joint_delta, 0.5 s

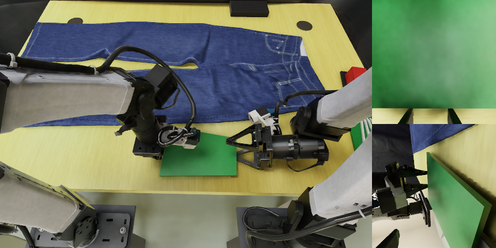R joints -13 103 30 -42 -70 -26, 185 -110 45, 8 95 -30, -3 -30 -95, 78. L joints -33 88 44 -42 9 61, 192 78 17, -2 -15 -99, -100 7 1, 35. Camera -55 3 558, 52 1 -86, 2 -100 0

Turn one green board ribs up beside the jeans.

R498541507476493443460 L592433478462502494499
